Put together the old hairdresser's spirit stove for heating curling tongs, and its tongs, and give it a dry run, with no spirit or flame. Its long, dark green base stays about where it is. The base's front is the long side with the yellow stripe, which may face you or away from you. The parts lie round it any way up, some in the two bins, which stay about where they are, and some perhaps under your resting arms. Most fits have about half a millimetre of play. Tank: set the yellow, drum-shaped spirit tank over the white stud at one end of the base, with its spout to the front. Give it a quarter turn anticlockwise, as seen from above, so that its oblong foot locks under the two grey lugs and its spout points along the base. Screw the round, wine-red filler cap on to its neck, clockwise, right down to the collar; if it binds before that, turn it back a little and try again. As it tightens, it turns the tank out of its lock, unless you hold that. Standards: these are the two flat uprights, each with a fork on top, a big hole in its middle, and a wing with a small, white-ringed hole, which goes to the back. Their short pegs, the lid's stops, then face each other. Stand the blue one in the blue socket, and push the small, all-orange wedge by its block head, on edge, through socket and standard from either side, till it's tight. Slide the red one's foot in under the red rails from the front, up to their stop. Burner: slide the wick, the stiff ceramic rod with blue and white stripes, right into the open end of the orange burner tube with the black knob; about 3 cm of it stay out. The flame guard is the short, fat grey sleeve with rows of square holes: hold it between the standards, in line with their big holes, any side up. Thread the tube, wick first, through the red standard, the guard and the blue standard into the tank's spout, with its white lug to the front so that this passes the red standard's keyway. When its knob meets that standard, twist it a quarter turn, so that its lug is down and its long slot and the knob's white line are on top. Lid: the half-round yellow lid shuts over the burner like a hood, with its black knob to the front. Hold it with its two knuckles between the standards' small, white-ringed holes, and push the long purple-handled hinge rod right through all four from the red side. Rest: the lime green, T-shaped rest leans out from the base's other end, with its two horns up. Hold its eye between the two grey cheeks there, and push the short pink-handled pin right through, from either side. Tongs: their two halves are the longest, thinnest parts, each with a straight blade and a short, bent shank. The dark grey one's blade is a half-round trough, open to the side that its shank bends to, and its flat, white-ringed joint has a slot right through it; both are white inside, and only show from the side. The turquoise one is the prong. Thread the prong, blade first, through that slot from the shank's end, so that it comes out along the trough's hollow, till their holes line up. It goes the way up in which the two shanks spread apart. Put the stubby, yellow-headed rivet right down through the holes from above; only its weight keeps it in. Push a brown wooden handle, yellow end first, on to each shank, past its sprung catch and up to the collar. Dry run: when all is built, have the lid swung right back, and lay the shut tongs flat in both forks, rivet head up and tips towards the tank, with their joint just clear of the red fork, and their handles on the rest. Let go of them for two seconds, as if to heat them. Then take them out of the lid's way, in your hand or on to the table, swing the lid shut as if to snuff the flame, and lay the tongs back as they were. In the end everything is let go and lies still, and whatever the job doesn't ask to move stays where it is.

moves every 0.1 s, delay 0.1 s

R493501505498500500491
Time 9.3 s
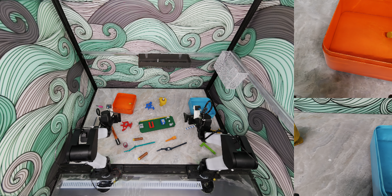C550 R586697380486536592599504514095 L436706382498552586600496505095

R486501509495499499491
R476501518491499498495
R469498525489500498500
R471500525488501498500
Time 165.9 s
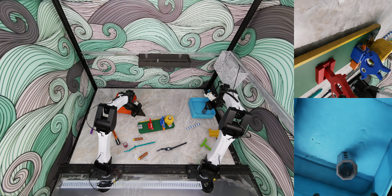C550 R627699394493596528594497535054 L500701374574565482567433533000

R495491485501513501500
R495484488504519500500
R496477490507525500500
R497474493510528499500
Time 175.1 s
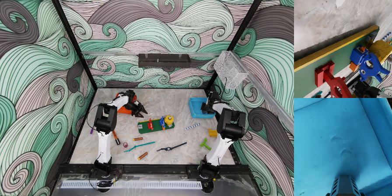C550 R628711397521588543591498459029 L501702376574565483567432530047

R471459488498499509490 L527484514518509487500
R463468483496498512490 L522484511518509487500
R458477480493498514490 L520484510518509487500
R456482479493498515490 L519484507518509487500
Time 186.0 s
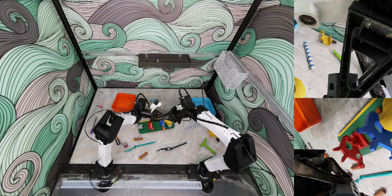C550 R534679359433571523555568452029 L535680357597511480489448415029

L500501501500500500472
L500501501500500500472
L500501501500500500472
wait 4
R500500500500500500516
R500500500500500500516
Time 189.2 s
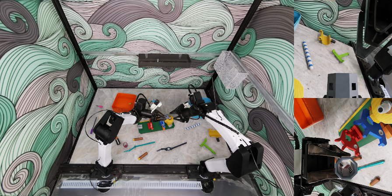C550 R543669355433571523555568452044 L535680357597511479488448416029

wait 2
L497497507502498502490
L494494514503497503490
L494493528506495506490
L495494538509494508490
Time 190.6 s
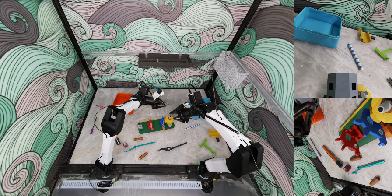C550 R543669355433571523555568452044 L537680386594533496505473404029

L503543521508501519490
L503539516507502518490
L504542511506503518490
L505544508506504519490
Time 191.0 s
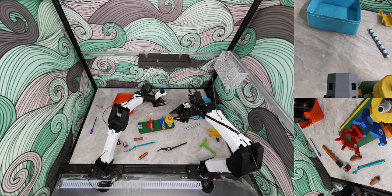C550 R543669355433571523555568452044 L539690396588547500509484402029

L506541506506505517490
L509545501505506517490
L511545498503506516490
L511541497503506515490
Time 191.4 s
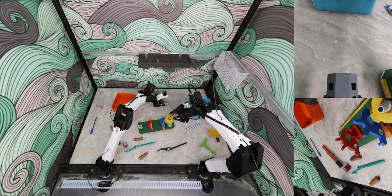C550 R543669355433571523555568452044 L541702402581559503507495400029

L507530494501505512490
L505526492499504510490
L504521492498503508490
L505520493498502506490
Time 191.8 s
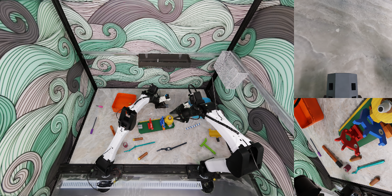C550 R543669355433571523555568452044 L543710404575566502503500400029

L505521490497502506490
L505518488497502505490
L505514489497502504490
L504512490497502503490
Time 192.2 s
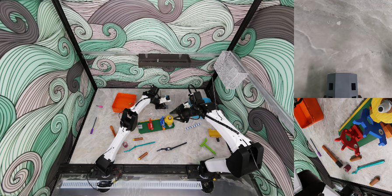C550 R543669355433571523555568452044 L544715405573568502502501400029

L504512490497501502490
L503514490497501502490
L503514490497501502490
L505504493
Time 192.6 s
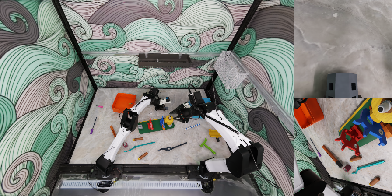C550 R543669355433571523555568452044 L544719404572570501501500400029

L505502493
L505502492
L505502492
L505502491
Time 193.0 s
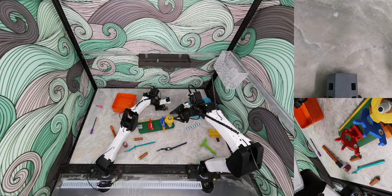C550 R543669355433571523555568452044 L544719404572569501501500400029

L504502491
L504502491
L503502491497501502490
L502502492497500502490
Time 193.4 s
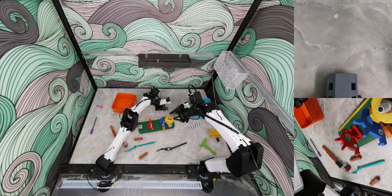C550 R543669355433571523555568452044 L544719404572569501501501400029

L501502493497500502490
L498502496
L497502498
L496502499
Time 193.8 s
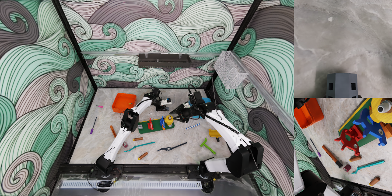C550 R543669355433571523555568452044 L546719403572569500499501400029

L496502499
L497502499
L497502500
L498502501
L498502501
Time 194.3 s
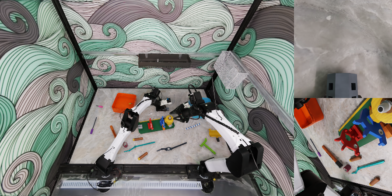C550 R543669355433571523555568452044 L545720402572570499500499400029

L498501501
L499501502
L499501502
L499501502
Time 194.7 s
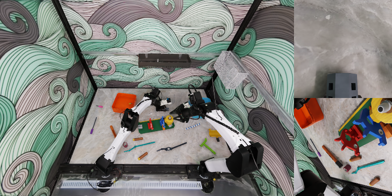C550 R543669355433571523555568452044 L545720402571570499500499400029

L499501502
L500501502
L500501502
L500501502
L500501502
R504502505 L500501502501500500514
R508503510 L501501501501500500514
R516506520 L497499502501500500513
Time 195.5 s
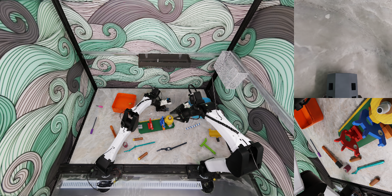C550 R544670356433571523555568451044 L545720402571571499500498400035

R521508525 L495494501
R517506520 L496491501
R516506519501496502500 L488483500500500498500
R516505519501495502500 L479476500498499498500
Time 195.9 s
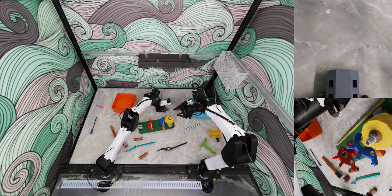C550 R552673366436572525555566449044 L544721402570571500501499400042

R513502516501495503500 L477474500
R509502511501496503500 L471468505498497498500
R503501504500495503500 L467462508499496497500
R501499502500496503500 L465457508499496497500
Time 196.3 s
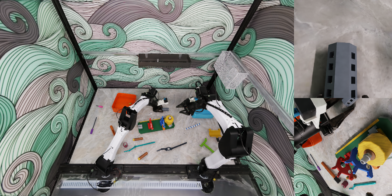C550 R558676372436572526555567450044 L536720401568573498505493400042

R499498501500496503500 L462454510499494497500
R498499497499497503500 L462453510500493496500
R496498495499497503500 L461455508498492496500
R495498495499497503500 L474460506500494495500
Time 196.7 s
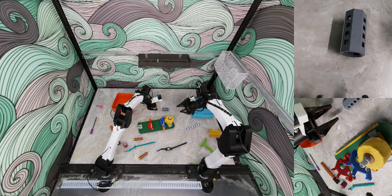C550 R559676374436572525556567451044 L523716404566575499514487402042

R495497496499498503500 L474461505499493495500
R496497496499498503500 L471463501498492496500
R496498496499498503500 L465461501497490496500
R497499497 L472462504499492495500
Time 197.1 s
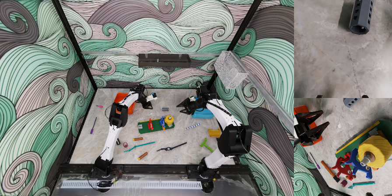C550 R558675373435571525556568452044 L513713404565576501522482404042

R498499498 L470462504499491495494
L469464500498491495494
L464465495496490496500
L473465498499492495500
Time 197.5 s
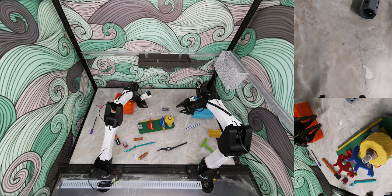C550 R557675373433570523555568452044 L501710404564577503533477409036

L472465497499492495500
L471466493498491495500
L465467490496489495500
L473468493498491495500
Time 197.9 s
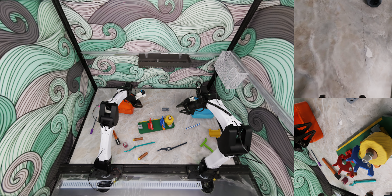C550 R557675373433570523555568452044 L490707402563578505542471414036

L473468493498491495500
L473470489498490495500
L467471483496489495500
L474471488498491495500
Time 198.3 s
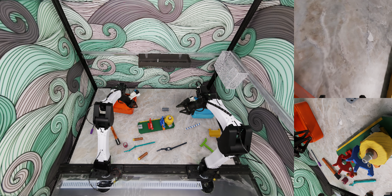C550 R557675373433570523555568452044 L479704399562578507552466422036

L474470489499490494500
L475473484498490494500
L470475478495488494500
L478474487498490494500
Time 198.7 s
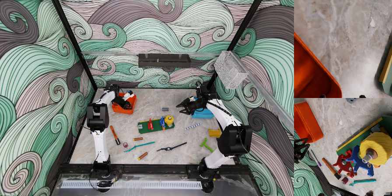C550 R557675373433570523555568452044 L469702393561579509561461431036

L478474485498490494500
L479477479497489494500
L475478472495487494500
L472477471495485493500
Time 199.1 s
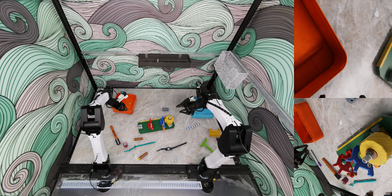C550 R557675373433570523555568452044 L460700387560579511568456441036

L473478470496485493500
L477480469495486493500
L481482467495486492500
L482484466495485492500
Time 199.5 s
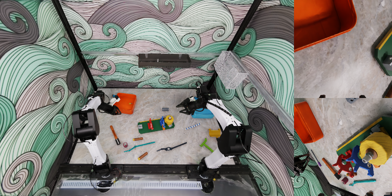C550 R557675373433570523555568452044 L449699377559579514576451457036

L485485466495485492500
L488486466495485492500
L490487465495484491500
L492489467495485491500
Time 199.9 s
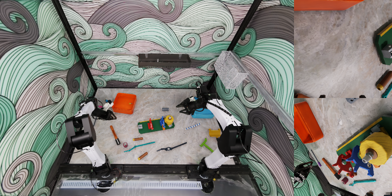C550 R557675373433570523555568452044 L441699365559579517580446475036

L495491465494484491500
L497492464494484491500
L500493467495486491500
L502494467495485490500
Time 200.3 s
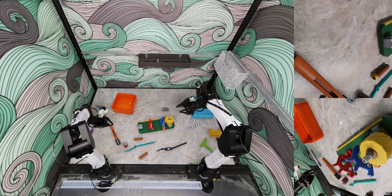C550 R557675373433570523555568452044 L437700352558579519581442494036

L503497466495483490500
L505497469496485490500
L508498468496484490500
L510500471496484490500
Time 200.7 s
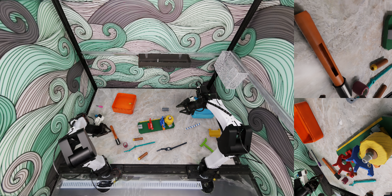C550 R557675373433570523555568452044 L436702340559578522578438512036

L511501472496485490500
L511500478497486490500
L511499483498488491500
L512499486498489491500
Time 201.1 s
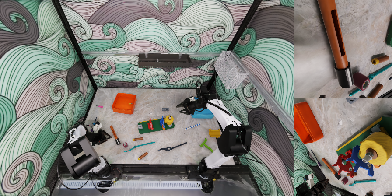C550 R557675373433570523555568452044 L438706330559577526572436527036

L511498490499491492500
L509496493500492492500
L508495496501493493500
L508494497502494493500
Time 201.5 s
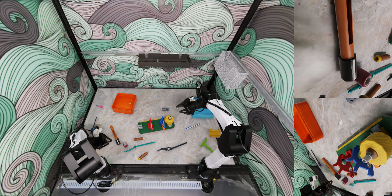C550 R557675373433570523555568452044 L439708325559576527568435536036

L509495497502494493500
L509495497502494493500
L509495497501494493500
L507494499502495494500
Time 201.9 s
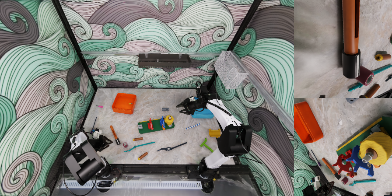C550 R557675373433570523555568452044 L441710323559576528565435539036

L506493501502496494500
L505492503503497495500
L505492503503498495500
L506492503503498495500
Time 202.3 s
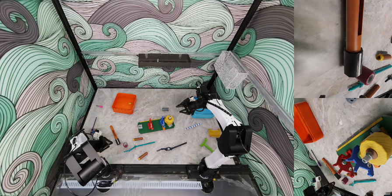C550 R557675373433570523555568452044 L441710322559576529564435541036

L506492503503498495500
L505492503503498495500
L504494502502498496500
L503496501
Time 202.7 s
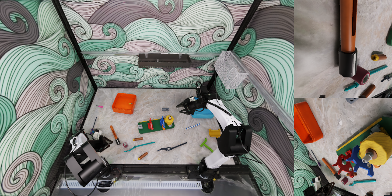C550 R557675373433570523555568452044 L442709323561573531561432541036

L502498500
hold
hold
hold
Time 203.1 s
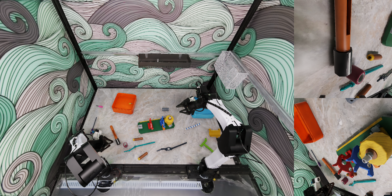C550 R557675373433570523555568452044 L442708323562572532559430541036

hold
L499501501500501501500
L498502502501502502500
L502506504
L506510506
L512515509
L513517513
L507513514502498501500
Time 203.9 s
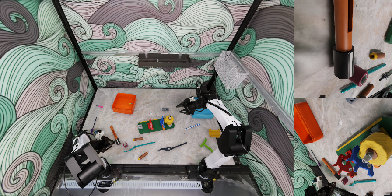C550 R557675373433570523555568452044 L446711323563572529560431540036

L503512515502497501500
L502511514501497501500
L502509511
L503508510
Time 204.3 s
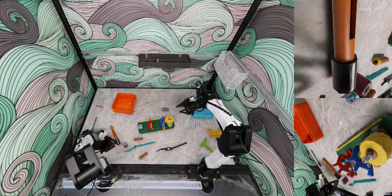C550 R557675373433570523555568452044 L449715324563572529560431541036

L502508511
L503507510
L502507510
L502506511503499501500
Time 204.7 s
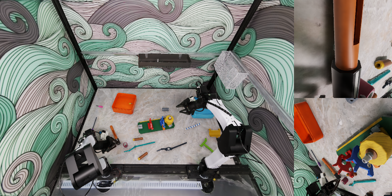C550 R557675373433570523555568452044 L451717325563572529559431542036

L502506509
L501505509
L500504509
L500502508
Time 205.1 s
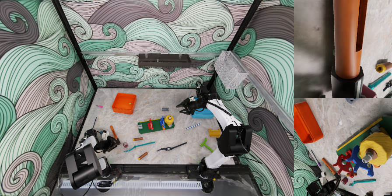C550 R557675373433570523555568452044 L452718326563572530559431542036

L499501506502499501500
L498501505
L498501504
L498501505
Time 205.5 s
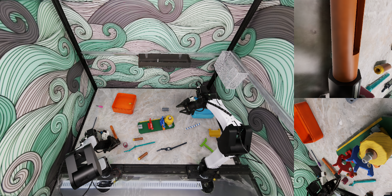C550 R557675373433570523555568452044 L452718327563571531558430542036

L498501505
L498501504
L498501505
L498501504
L498501503
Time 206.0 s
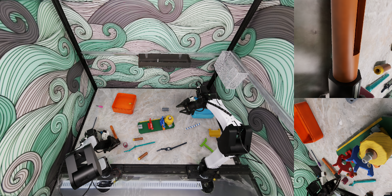C550 R557675373433570523555568452044 L452718327563571531558430542036

L498501502
hold
hold
hold
